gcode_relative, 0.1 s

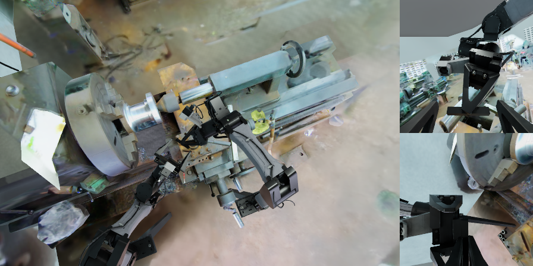R 339 -81 1333, -3 93 -36, 50 -30 -82, 9. L 321 -59 1344, 50 -82 28, -78 -57 -27, 80. Camera 172 -91 2098, 23 -7 -97, -35 -94 -1

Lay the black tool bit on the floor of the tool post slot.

T1 G91 G1 X0.0 Y0.0 Z0.0 A0.0 B0.0 C0.0 S0.0
T2 G91 G1 X0.7 Y-0.2 Z0.7 A0.0 B0.0 C0.0 S80.3
